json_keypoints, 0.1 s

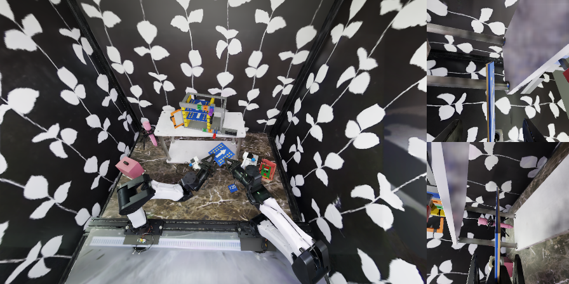R 284 -133 268, 81 57 -14, 3 -28 -96, 3. L 301 -66 250, 82 -54 19, -3 29 96, 56. Camera -125 -57 908, 64 0 -77, 2 -100 2
{"right": {"points": [186.4, -200.9, 284.7, 283.4, -129.5, 278.8, 284.0, -135.9, 256.9]}, "left": {"points": [202.8, -1.7, 227.8, 300.1, -55.6, 286.6, 302.6, -77.2, 214.1]}}

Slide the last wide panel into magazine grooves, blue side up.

{"right": {"points": [186.4, -200.9, 284.7, 283.4, -129.9, 277.5, 283.9, -135.5, 258.3]}, "left": {"points": [202.2, -2.4, 227.7, 299.7, -56.7, 284.6, 301.8, -77.4, 215.8]}}
